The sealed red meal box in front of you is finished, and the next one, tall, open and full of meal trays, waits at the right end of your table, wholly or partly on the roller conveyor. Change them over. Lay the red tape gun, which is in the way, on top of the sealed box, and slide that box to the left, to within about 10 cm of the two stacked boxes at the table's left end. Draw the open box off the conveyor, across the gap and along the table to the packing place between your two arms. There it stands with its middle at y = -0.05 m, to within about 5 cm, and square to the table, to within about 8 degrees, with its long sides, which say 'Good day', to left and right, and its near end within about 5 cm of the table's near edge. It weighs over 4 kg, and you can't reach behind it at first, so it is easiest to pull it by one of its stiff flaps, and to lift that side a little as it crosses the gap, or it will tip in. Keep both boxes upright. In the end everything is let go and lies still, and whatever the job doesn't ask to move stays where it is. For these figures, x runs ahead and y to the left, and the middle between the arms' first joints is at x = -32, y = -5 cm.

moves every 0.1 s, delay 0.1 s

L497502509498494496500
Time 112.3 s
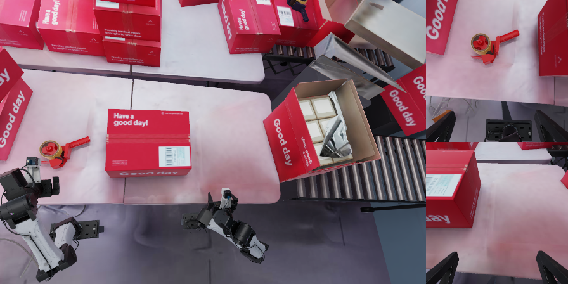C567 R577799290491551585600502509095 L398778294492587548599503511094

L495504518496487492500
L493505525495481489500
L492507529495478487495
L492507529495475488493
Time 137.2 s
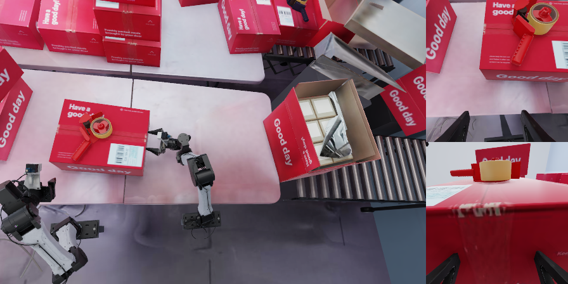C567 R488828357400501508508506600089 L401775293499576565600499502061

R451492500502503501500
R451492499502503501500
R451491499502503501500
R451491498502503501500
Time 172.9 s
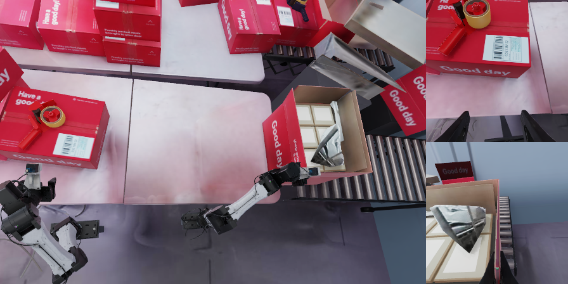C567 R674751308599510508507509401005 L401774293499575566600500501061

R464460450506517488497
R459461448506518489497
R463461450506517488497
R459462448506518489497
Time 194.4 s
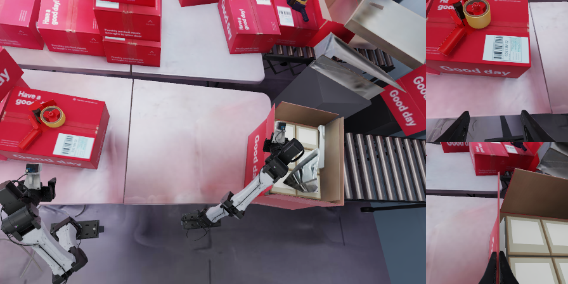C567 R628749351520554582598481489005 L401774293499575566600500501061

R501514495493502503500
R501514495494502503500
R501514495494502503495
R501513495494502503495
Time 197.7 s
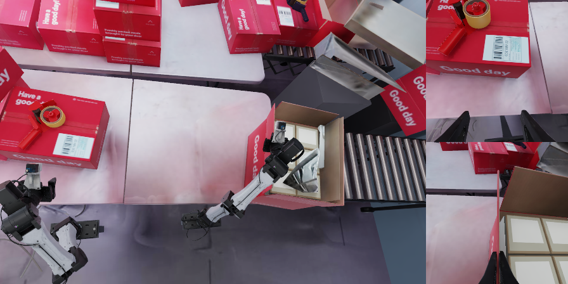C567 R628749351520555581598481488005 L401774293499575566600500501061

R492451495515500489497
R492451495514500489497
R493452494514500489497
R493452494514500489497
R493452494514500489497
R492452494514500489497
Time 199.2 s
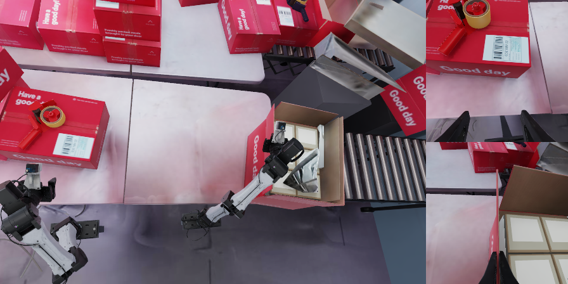C567 R627749350521556580598482488005 L401774293499575566600500501061

R494454498514499489497
R495454499515499489497
R496454499515500489496
R497454500515500489497
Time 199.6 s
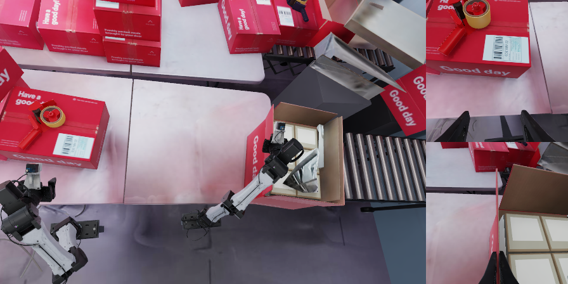C567 R627749349520557580598482488005 L401774293499575566600500501061

R497454500515500488497
R497454499515500488497
R497454499515500488497
R498454499515500488497
R497454499515500489497
R497454499515500489497
R497454499515500488497
R497454499515500488497
R497454499515500489497
R498454499515500489497
R497454499515500488497
R497454500515500488497
R497454500515500488497
R498454499515500489497
R498454499515500489497
R497454499515500488497
R497454500515500488497
R497454500515500489497
R498454499515500489497
R498454499515500489497
R500454501516500488497
R502454503515500488497
R501454503515500489497
R501454503516500488497
R501454503516500488497
R501454503516499488497
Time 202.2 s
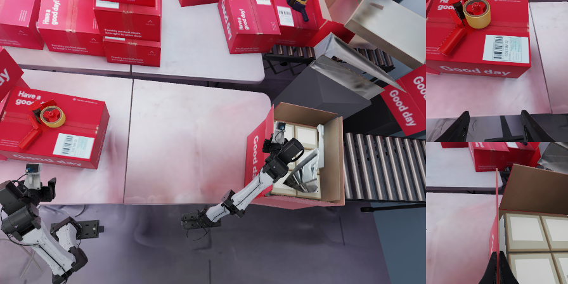C567 R627749349520557580598482488005 L401774293499575566600500501061

R501454503516500488497
R500454503516499488497
R501454503516499488497
R501454503516500488497
R500454503516500488497
R501454503516499488497
R501454503516500488497
R500454503516499488497
R501454503516499488497
R501454503516499488497
R500454503516499488497
R500454503516499488497
R501454503516499488497
R501454503516500488497
R501454503516500488497
R501454503516499488497
R501454503516499488497
R501454503516500488497
R501454503516500488497
R501454503516499488497
R501454503516499488497
R501454503516499488497
R500454503516499488497
R501454503516500488497
R501455503516500488497
R501455503516499488497
R501455503516500488497
R501455503516499488497
R501455503516499488497
R501455503516499488497
R496459508515498490497
R491463512514497492497
R484468517513497494497
R478472521512497496497
R468476527511497498497
R459480531511496500496
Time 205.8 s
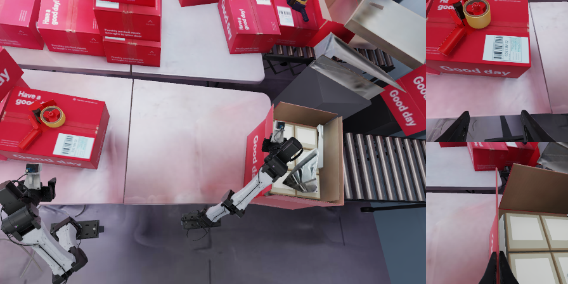C567 R626749350522557579597481486005 L401774293499575566600500501061

R451484534510495503496
R445488536510492505496
R438493538509489508496
R433497539508486510496
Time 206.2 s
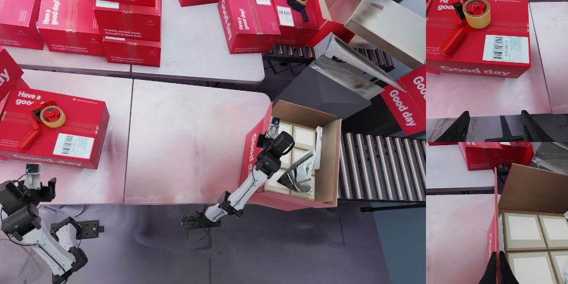C567 R622749354530557576595479479005 L401774293499575566600500501061

R433497539508486511496
R433497540508485510496
R432497540508484510496
R438497536508483510496
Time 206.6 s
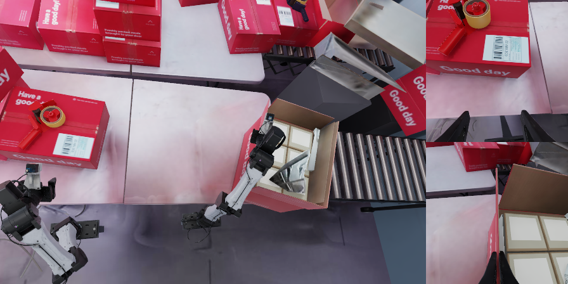C567 R616749357534557575594479473005 L401774293499575566600500501061

R438497537507482509497
R436498537507481509497
R433498538507481509497
R438498537507481509496
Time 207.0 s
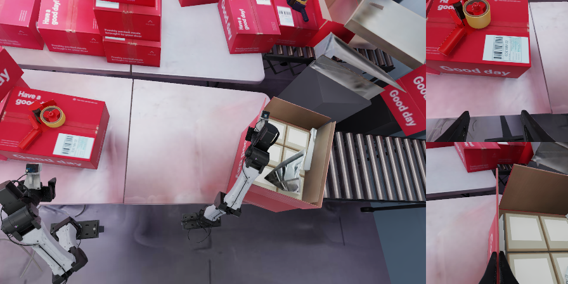C567 R611749359535557574594479472005 L401774293499575566600500501061

R437498537507480509496
R435498537507480509497
R433498537507480509497
R437498536507480509496
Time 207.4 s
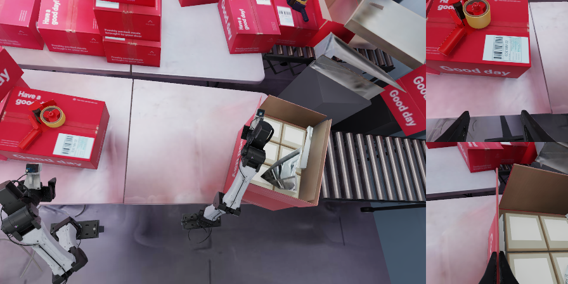C567 R606749360534558574594479473005 L401774293499575566600500501061

R435498537508480509496
R435498537507480509496
R433499538507480509496
R437499536507480509496
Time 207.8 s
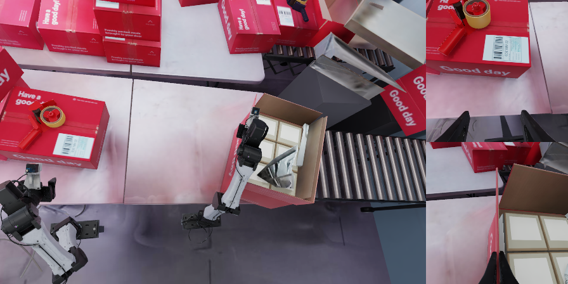C567 R600749361533558575595479475005 L401774293499575566600500501061

R435499537507480509497
R434499537507480509496
R430499537507479509496
R435499536507479510496
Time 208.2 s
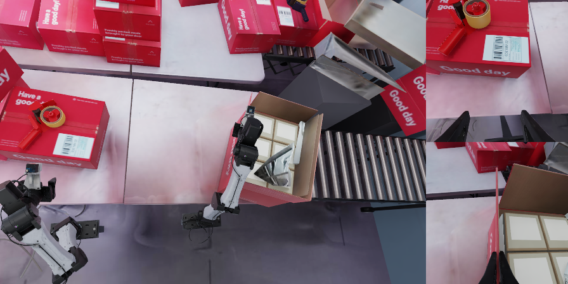C567 R595749362531558575595479477005 L401774293499575566600500501061

R432499536507479510496
R431499536507478510497
R436499535507479510496
R433499535507479510496
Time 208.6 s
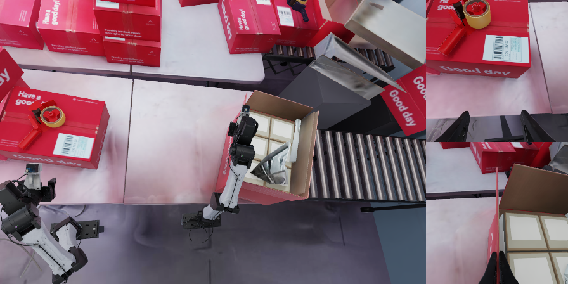C567 R590749363529558576596479479005 L401774293499575566600500501061

R430499534507478510497
R434499534507479510497
R431499533507478510497
R428499531507477510497
